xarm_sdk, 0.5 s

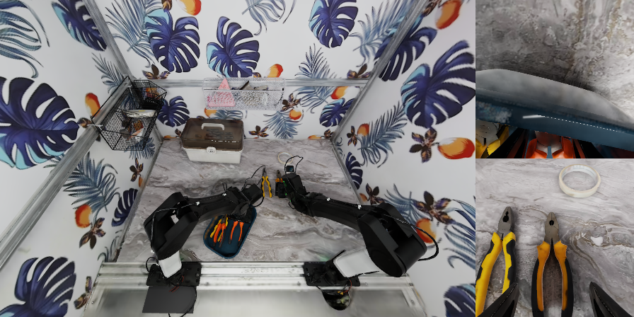R 364 -175 62, 72 0 -69, 1 -100 0, 71. L 221 48 20, 13 -3 -99, -23 -97 0, 41. Camera -53 60 802, 62 0 -78, 0 -100 0
right.set_servo_cartesian([364.4, -175.0, 61.8, 179.8, -46.4, 0.7])
right.set_gripper_position(646)
left.set_servo_cartesian([221.4, 47.8, 19.9, 179.8, -7.5, -13.5])
left.set_gripper_position(374)

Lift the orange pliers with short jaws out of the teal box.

right.set_servo_cartesian([356.3, -170.8, 62.3, 179.4, -45.7, 3.7])
right.set_gripper_position(690)
left.set_servo_cartesian([221.7, 48.1, 19.7, 179.8, -7.5, -13.4])
left.set_gripper_position(0)
